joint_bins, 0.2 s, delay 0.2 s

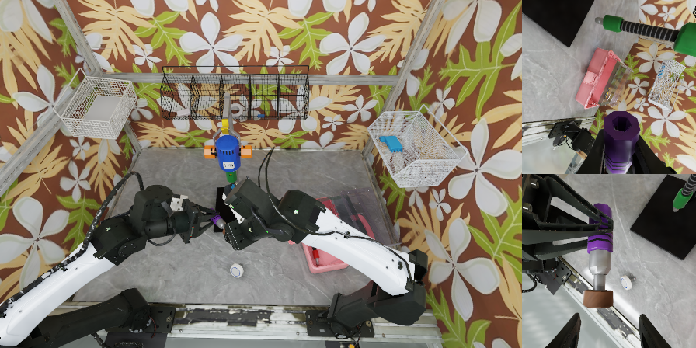R joints 64 82 96 -70 1 30, 154 2 290, 24 50 -83, 60 -75 -28, 51. L joints -40 55 57 -34 15 -94, 213 71 271, 46 -72 -52, 47 -30 83, 25. Camera -127 -66 871, 64 1 -77, 2 -100 0

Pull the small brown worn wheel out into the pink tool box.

128 128 128 128 128 127 135 127 130 129 123 127 125 32
